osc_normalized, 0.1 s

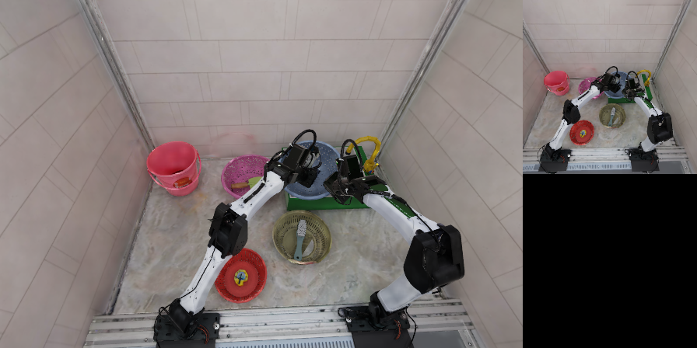R 418 -214 174, 60 9 -80, 57 65 50, 12. L 475 -149 181, 45 -62 -64, 72 68 -15, 32. Camera -126 82 909, 65 -3 -76, -4 -100 1

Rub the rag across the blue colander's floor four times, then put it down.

[0.000, -0.002, -0.002, 0.000, 0.000, 0.000, 1.00, -0.001, -0.001, -0.004, -0.001, 0.006, -0.001, 1.00]
